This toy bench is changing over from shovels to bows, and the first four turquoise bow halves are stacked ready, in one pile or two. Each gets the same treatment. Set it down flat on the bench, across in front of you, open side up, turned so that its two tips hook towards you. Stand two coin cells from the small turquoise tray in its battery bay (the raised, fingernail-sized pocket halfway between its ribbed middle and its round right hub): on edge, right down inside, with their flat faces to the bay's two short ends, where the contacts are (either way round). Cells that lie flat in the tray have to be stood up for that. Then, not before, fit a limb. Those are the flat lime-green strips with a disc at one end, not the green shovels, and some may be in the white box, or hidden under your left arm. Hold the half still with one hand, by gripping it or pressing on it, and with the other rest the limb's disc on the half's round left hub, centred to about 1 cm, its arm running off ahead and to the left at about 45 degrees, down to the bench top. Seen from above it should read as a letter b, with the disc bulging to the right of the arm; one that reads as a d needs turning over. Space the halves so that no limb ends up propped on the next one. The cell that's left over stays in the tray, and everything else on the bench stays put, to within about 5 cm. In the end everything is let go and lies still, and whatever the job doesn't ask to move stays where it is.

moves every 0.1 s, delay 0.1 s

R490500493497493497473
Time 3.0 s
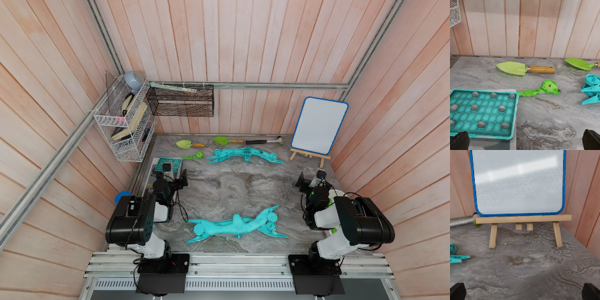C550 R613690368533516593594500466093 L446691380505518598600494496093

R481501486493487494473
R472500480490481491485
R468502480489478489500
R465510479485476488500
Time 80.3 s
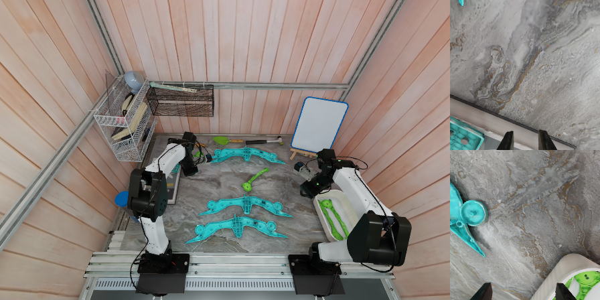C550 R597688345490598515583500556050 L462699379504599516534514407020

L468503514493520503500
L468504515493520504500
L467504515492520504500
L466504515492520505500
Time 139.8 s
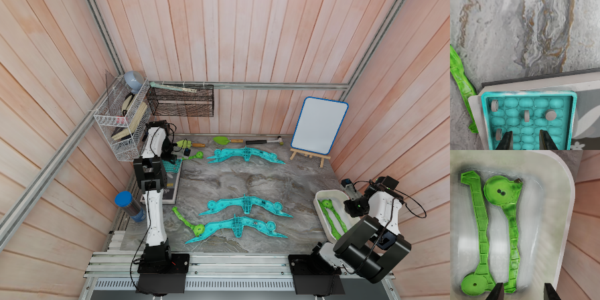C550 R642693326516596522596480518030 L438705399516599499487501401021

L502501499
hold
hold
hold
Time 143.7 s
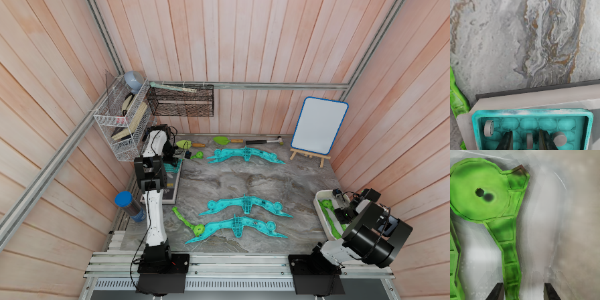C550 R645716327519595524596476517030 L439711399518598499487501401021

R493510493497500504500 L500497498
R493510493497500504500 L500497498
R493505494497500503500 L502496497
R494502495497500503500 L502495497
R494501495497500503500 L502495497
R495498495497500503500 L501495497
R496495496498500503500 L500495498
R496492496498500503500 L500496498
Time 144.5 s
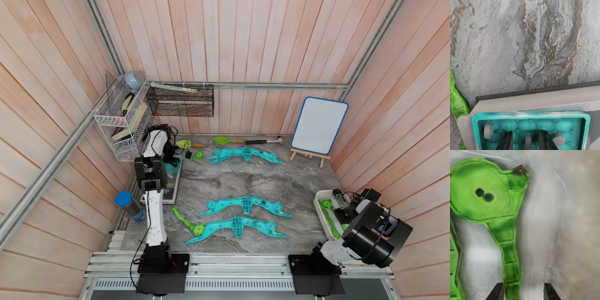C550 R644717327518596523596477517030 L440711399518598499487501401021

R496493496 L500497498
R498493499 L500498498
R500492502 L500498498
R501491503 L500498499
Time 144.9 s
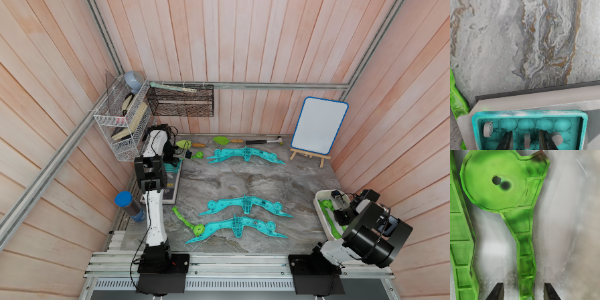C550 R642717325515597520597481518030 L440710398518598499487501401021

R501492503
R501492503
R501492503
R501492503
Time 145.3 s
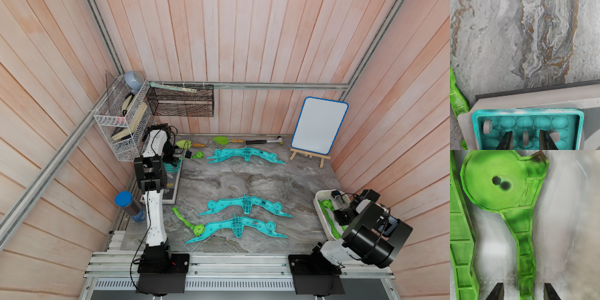C550 R642717325515597520597481518030 L440710398518598499487501401021

R502493503
R502495503
R501496503
R501497503
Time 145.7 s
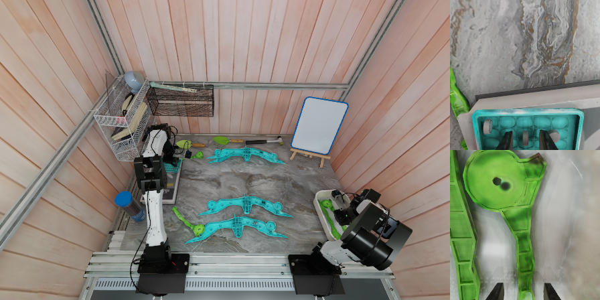C550 R642716325516596521596480518030 L440710398518598499487501401021

R501498502
hold
hold
hold
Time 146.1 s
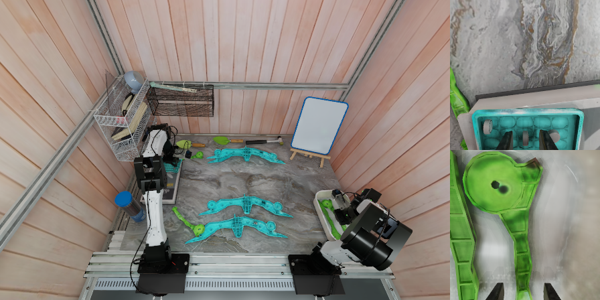C550 R642715326516596522596480518030 L440710398518598499487501401021

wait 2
R501503500 L499501500
R501506500 L499502501
R501509500 L499502501
R501512500
R499512498 L499502500
R497515496
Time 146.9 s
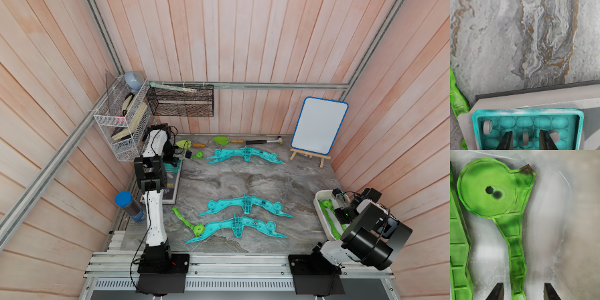C550 R644715327517596523596478518030 L440710398518598499487501401021

R496517495
R496517494497501502500
R495515494497501502500
R496512494498501502500
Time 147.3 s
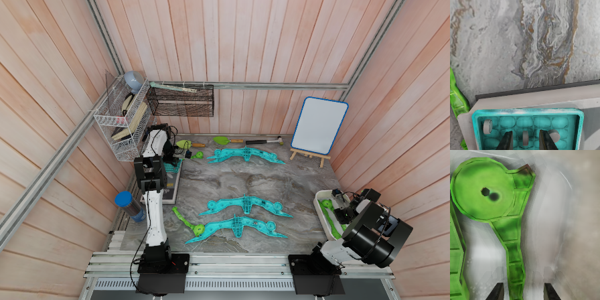C550 R644717327517596524596478518030 L440710398518598499487501401021

R496511494
R495511494497500502500
R494511493497500502500
R495510494498501502500
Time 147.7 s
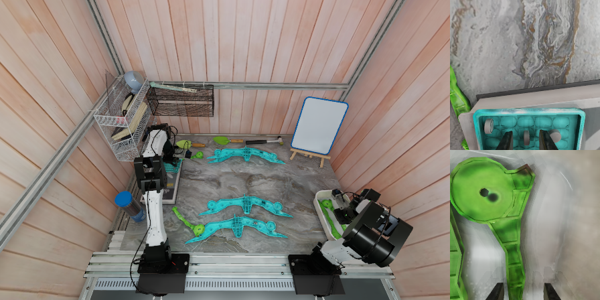C550 R644718327517596523596479518030 L440710398518598499487501401021

R497506496
R499504497
R498504497
R498504497
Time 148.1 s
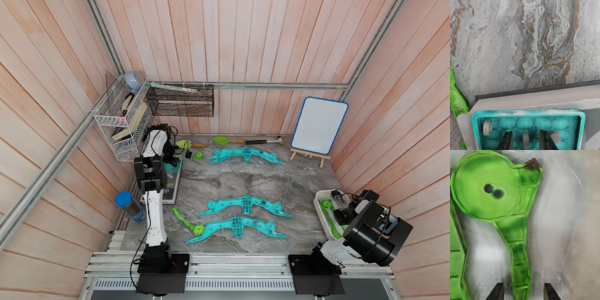C550 R643718327517596523596479518030 L440710398518598499487501401021

R498504497
R498504497
R498504497
R498504497
R498504497
R498504497
R498504497
R498504497498500501470 L500500500500501500484
R498504497498500501470 L500500500500501500484
R498503497498500501486 L500500500500500500493
R498502497498500501486
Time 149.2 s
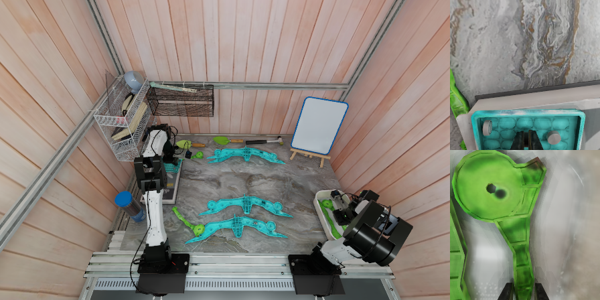C550 R643719327517596523596479518015 L440710398518598499487501401004

R498502497498500501486
R498502497
R498502497
R499502497
R499502497
R499502497
R498502497
R498502497
R498502497
R499502497
R498502497
R499502497
R499502497
R499502497
R499502497
R498487497 L500496500
R498472497 L500492500
R499465498 L500490500
R502449501 L502474501502500500500
R504438503502500497490 L504460500503500500500
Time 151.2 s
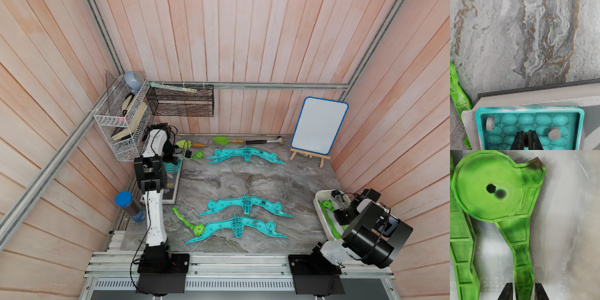C550 R642714325513597520597483519015 L440708399518598500487502401004

R504437503502500497490 L518467492503496499500
R502441501 L532480484501491498500
R499449498 L543492477500487496500
R498464497 L546491487505485496500
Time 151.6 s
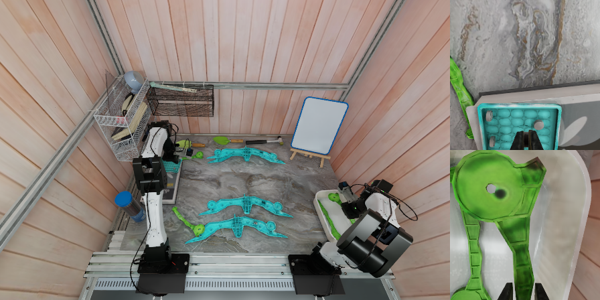C550 R643698327515597521597482518015 L446703392517598498491499400004

R498474497 L545489493508482496500
R499482498 L544489497509481495500
R502483501503500497490 L544490497509480494500
R504482503504500496490 L545491496509480494500
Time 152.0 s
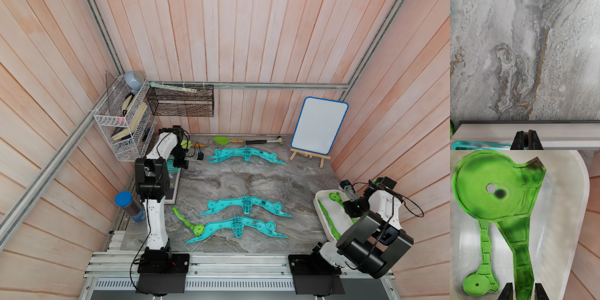C550 R642696325512598518597485519015 L459703386518598503505502400004

R505482504505500495490 L545491495508480493500
R506484504504500495490 L546490496508480493500
R504489503503500497490 L546490496508480493500
R503496502 L546491495508479493500
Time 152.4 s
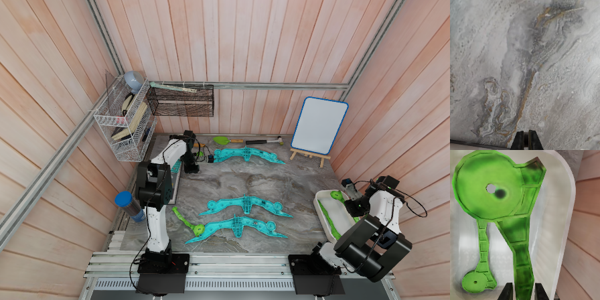C550 R643692326516596522596480518015 L473704380520598509520505402004

L546491494507479493500
L545491494507479493500
L543491496508479494500
L542491495508479494500
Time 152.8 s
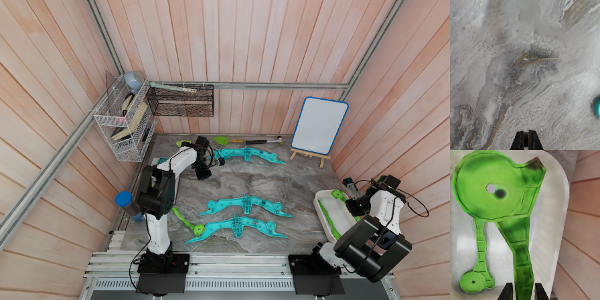C550 R643691326516596522596480518015 L487705373522597513535505406004

L542491495508478494500
L542490496508478494500
L543490496508478494500
L542490496508478494500
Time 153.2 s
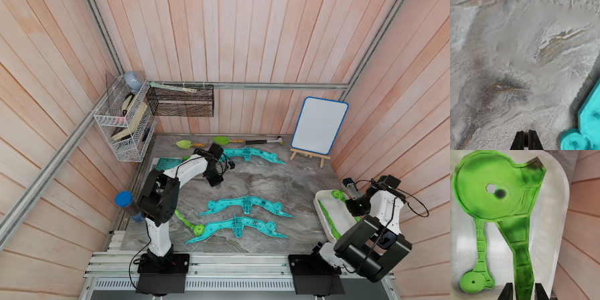C550 R643691326516596522596480518015 L501705366521596519549506413004

L542490495508478494500
L542490495507478493500
L542490496507478493500
L542491495507478493500
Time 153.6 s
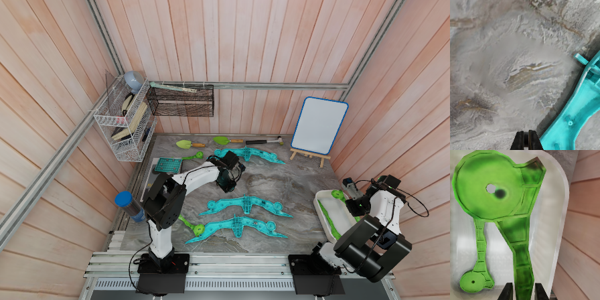C550 R643691326516596522596480518015 L514705360521595525561507421004

L543493496507477493500
L545495497507477493500
L546496498507477493500
L545498498506478494500
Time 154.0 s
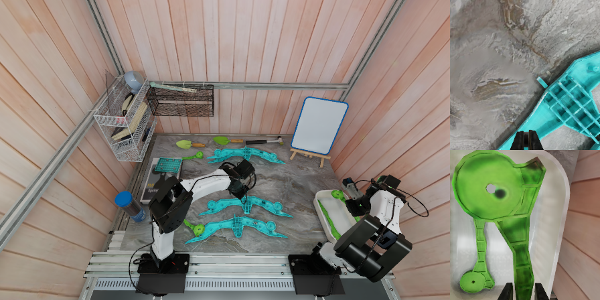C550 R643691326516596522596480518015 L525705354519593530572507431004

L545497497506478494500
L544497496506478494500
L542498494505478494500
L538500493505478495500
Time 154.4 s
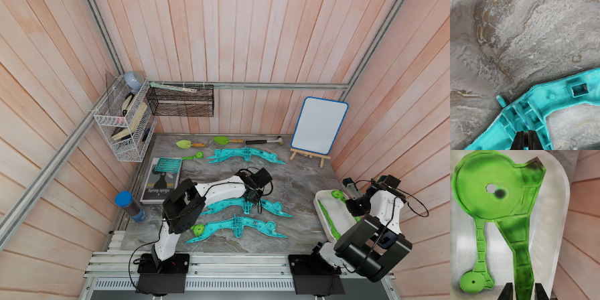C550 R643691326516596522596480518015 L542705348518591537583505445004

L533500495505480496500
L526500497504482497500
L517505500504485498500
L511509503504488499500
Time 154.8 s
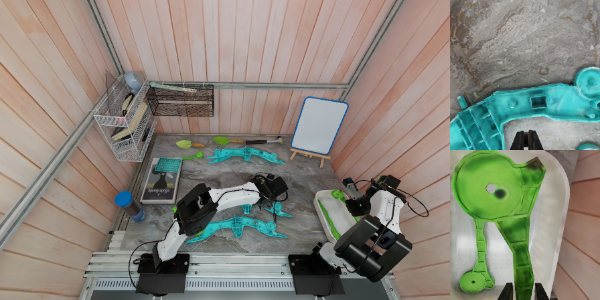C550 R643691326516596522596480518015 L552706344516590540590503457004

L507511504503491499500
L508510505503493499500
L510507505504494498500
L511505505504495498500
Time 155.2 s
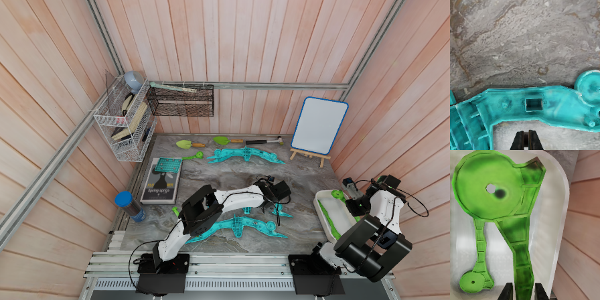C550 R643691326516596522596480518015 L552710343513590541592504462004

L512505505505495498500
L512505505505495497500
L511504506505496497500
L510502507504496497500
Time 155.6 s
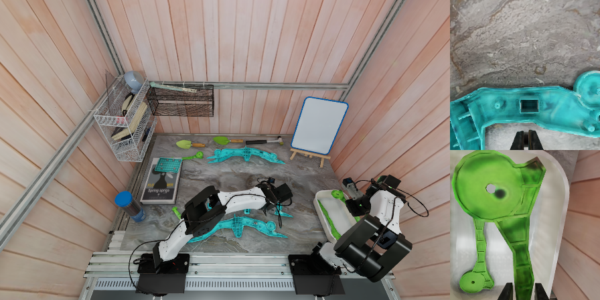C550 R643691326516596522596480518015 L553712342512590541593504464004

L508501507504497498500
L507500507504497498500
L507499507504498498500
L507499507504498498500
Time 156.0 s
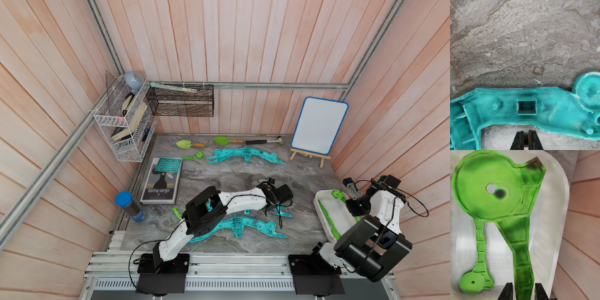C550 R643691326516596522596480518015 L553713343512590541594504465004

L507498507504498498500
L506499506504498498500
L505499504503499499500
L503499502
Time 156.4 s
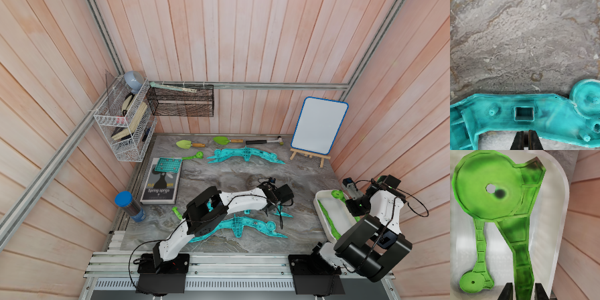C550 R643691326516596522596480518015 L555712344513589545594503466004

hold
hold
hold
hold
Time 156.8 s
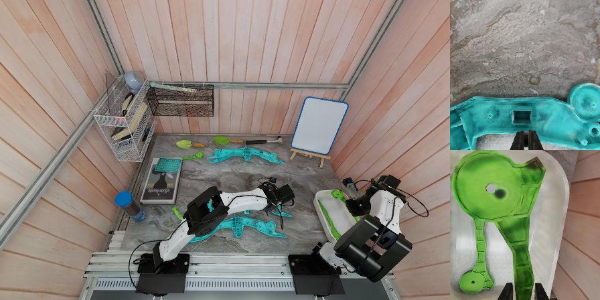C550 R643691326516596522596480518015 L556712344513588545594504467004

L500503503
L501505505499501500500
L501505505
L502506505499502500500
L502505506499503500500
L502505507499503500500
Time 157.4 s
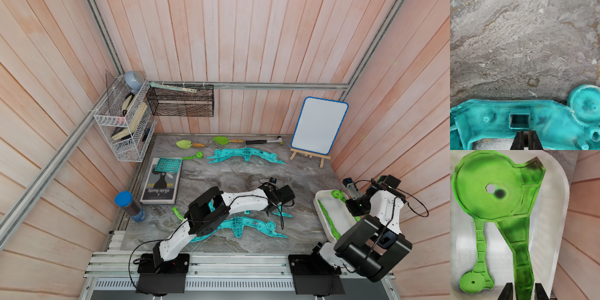C550 R643691326516596522596480518015 L557714345513588546594504466004

L501506506
L500506505
L500505503
L500504502
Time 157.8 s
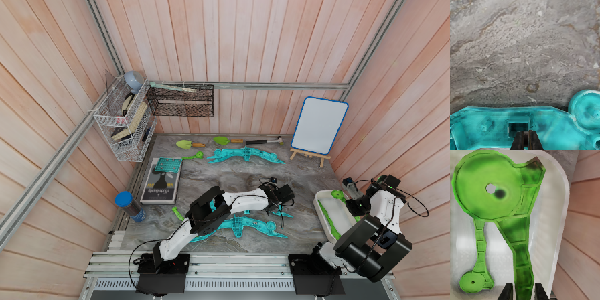C550 R643691326516596522596480518015 L557715346513588546594504465004

L499503501
L498503501
L498503501
L498502500
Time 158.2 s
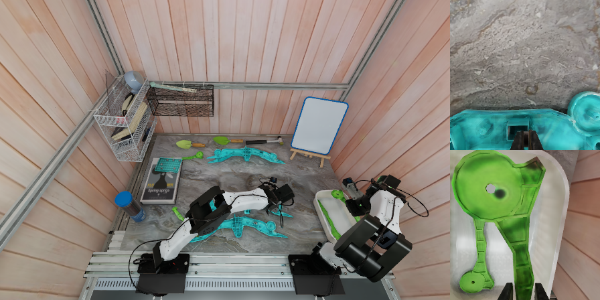C550 R643691326516596522596480518015 L557715347514588545594504465004

L499502499
L499502498
L499502498
L499502499
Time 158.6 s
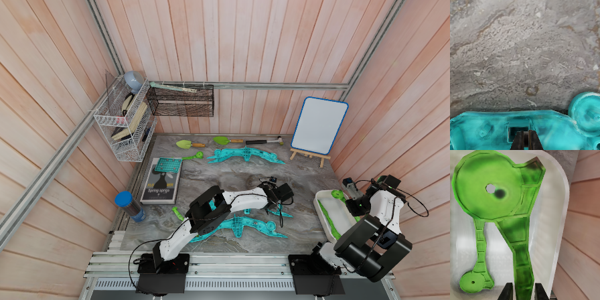C550 R643691326516596522596480518015 L557716347514588544593503464004

L498502499
L498501499
L498501499
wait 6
L500500500
L500501500
L499501501
L499502501
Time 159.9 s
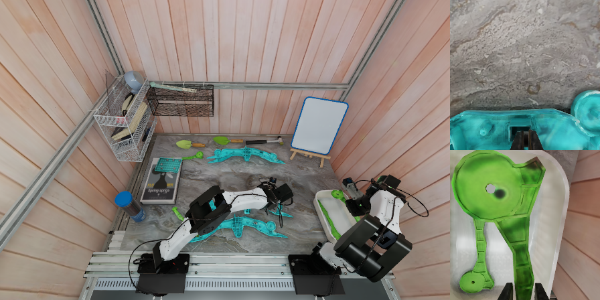C550 R643691326516596522596480518015 L556716346514589544593504464004

hold
hold
L501499502
L501499502
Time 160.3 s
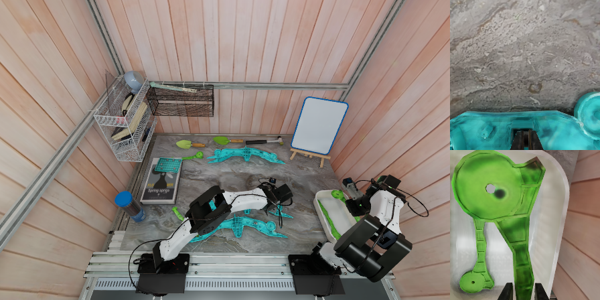C550 R643691326516596522596480518015 L556717346513589544593504464004

L501499502
L501499502
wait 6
R493499512499492500490 L501499500500500500517
R487497525499484500490 L501499500500500500517
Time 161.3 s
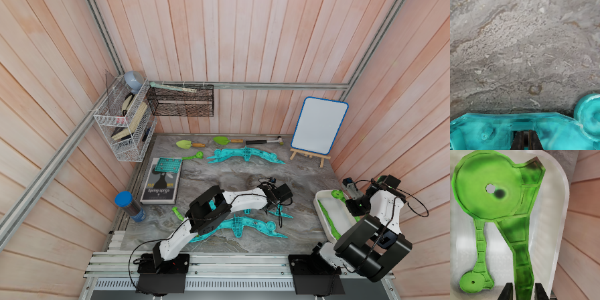C550 R643691326516596522596480518015 L556717347514589544593504464009

R482496535498477500490 L501499500500500500511
R479495538498474500490
R478496536498474500490
R476497534498474500490
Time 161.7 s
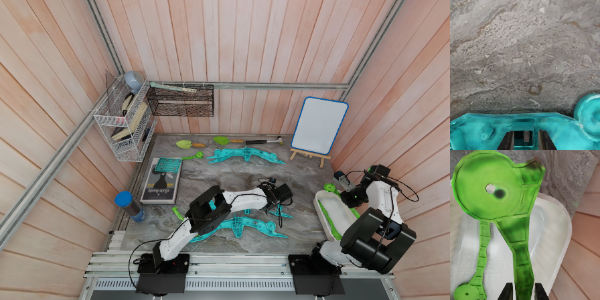C550 R639690338511596524590480538015 L556717347514589544593503464020

R474498533498473501490 L500485500
R472499532497473501490 L500472500
R472500527497475501490 L488472509499504502500
R473501522497477501490 L476477518498508505500
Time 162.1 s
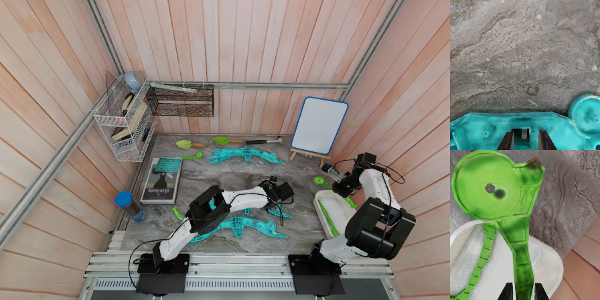C550 R632689352504597525575480564015 L558713348514588544593503463020

R474501518497480501490 L464482525497511507500
R474502518498481501490 L460480527497512507500
R473502518498481501490 L462479524497514507500
R472503517498481501490 L465479521497516506500
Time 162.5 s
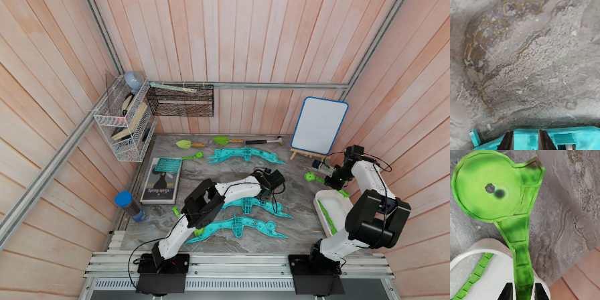C550 R625690359499597525561481577015 L546711359510591541590510457020

R472503517497481500490 L467481519497517507500
R471503517497481500490 L466481520497517507500
R471503516497481501490 L466480521497517506500
R470504514497481501490 L468477522497517506500
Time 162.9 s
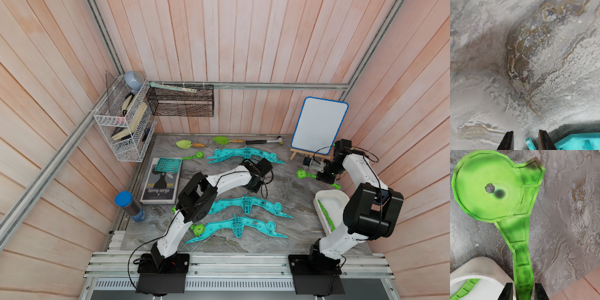C550 R617690367495597524545481587015 L534711368506593536582516445020

R469505512497481501490 L470473524498518505500
R468506511497480501490 L471473523498518504500
R466506510497480501490 L469479521497518505500
R465506509497480501490 L466484518496517506500
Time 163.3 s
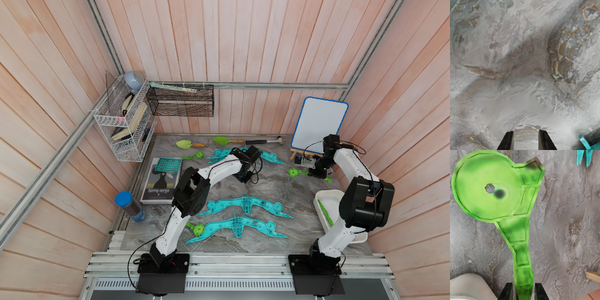C550 R609691373491597522528482594015 L524705378505594533573519435020

R465506508497481501490 L467486517496517506500
R464507507497481501490 L466491516495517506500
R464508507497481501490 L465495514495518506500
R465508506497481500490 L466499513494517506500
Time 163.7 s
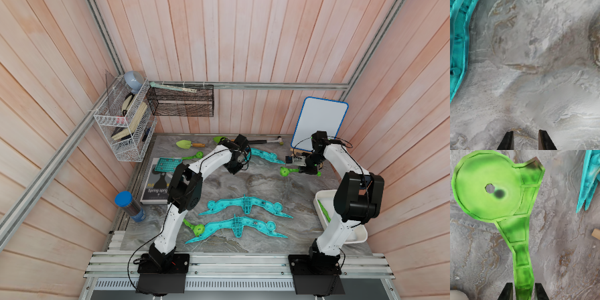C550 R600692378487597520512482598015 L514701386504595532564522427020

R463509505497481500490 L464501511494518505500
R462509503497480501490 L465500511494518505500
R463509501497481501490 L466500509495518504500
R463510500496481501490 L465499508495517503500
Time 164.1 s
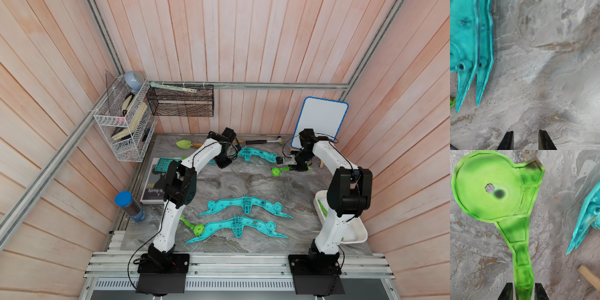C550 R587695383483597517491481598015 L499700394501596528551524417020

R462510498496481500490 L464500507495518502500
R462511497496481500490 L465500506495517502500
R461512494496481500490 L464501506495518501500
R461512493496481501490 L465502504495518501500
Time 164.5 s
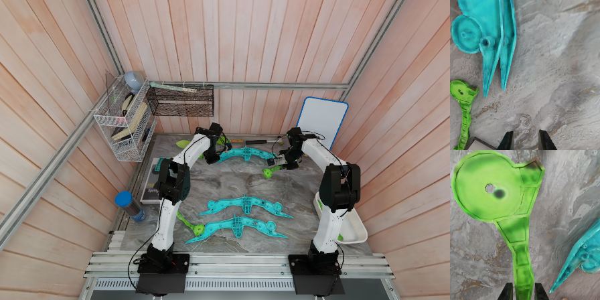C550 R576697385480597514473481595015 L485699398501597525539523411020

R461512493496481501490 L466502503495518500500
R461512492497481501490 L465502501495518500500
R460513491496481500490 L464502501495518499500
R461513490496481500490 L464503500495518498500
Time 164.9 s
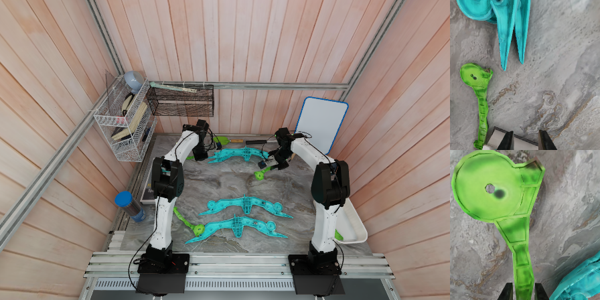C550 R564700386477597510457481588015 L471699401502598522525521405020

R463515491496482500490 L463504500494518498500
R467517490496483500490 L464504499494518498500
R470518489496484499490 L465504498494519498500
R479524490496488499490 L466503496494519497500
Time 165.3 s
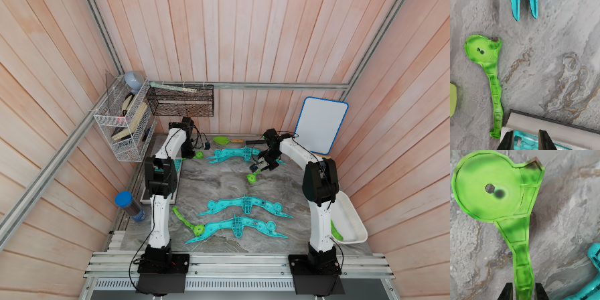C550 R552703387476597506443481580015 L456700405503598519512519402020

R487529490496491499490 L465503496494519497500
R494531491496495499490 L468503496494517497500
R497528492496497499490 L480503494495514497500
R498527490496497499490 L487508492494512496500
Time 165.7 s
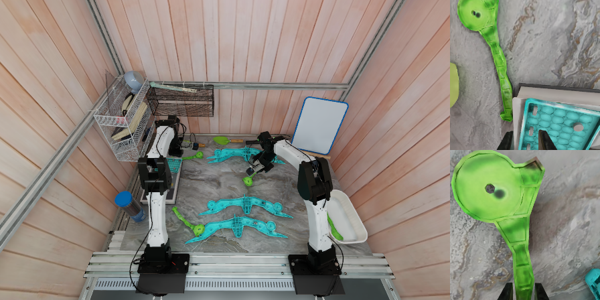C550 R549709387475597504438481576015 L442700408504599517499517401020

R498524490496498499490 L493510491494510496500
R499522489496498499490 L493511494496509496500
R498520489496498499490 L493510493496507496500
R499519489496498499490 L494508494496505496500
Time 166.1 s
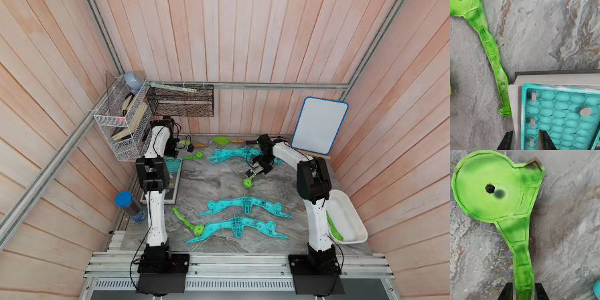C550 R549712387475597505438480576015 L438702407505599514491514401020

R499518489495498499490 L497508495496504496500
R499518488495498499490 L499508495497504496500
R499518488495498499490 L500507494497504495500
R500519487495498499490 L502505494497503495500
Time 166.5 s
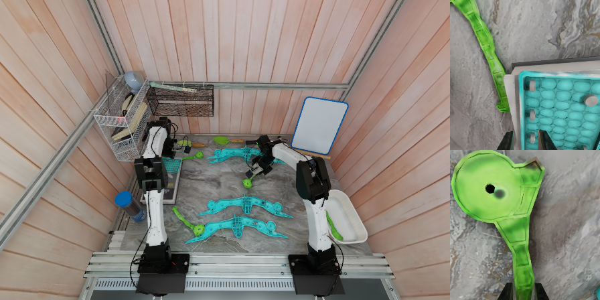C550 R549715387475597505438479575015 L434704407505599513487513402020

R500520487495498499490 L504505494497502495500
R500518487495498498490 L507504494497501496500
R500516487495499498490 L508503494497501496500
R500513487495499498490 L508503494497500496500
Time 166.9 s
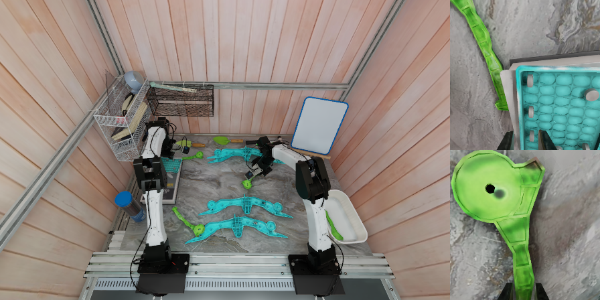C550 R548716387474597506438479575015 L433704407505599513487513402020

R500513487495499498490 L508503494497500496500
R500512487494499498490 L507503495498500496500
R500512487494498498490 L506502496498500497500
R501511487495499498490 L504502497
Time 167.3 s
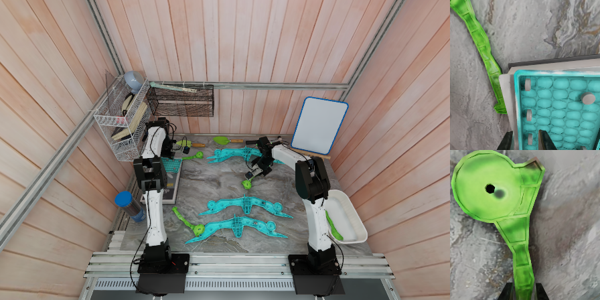C550 R548718387475597504437480575015 L434705407508599511487512402020

R501507489496499499490 L502502498
R502503493 L501501499
R502502496
R503501497
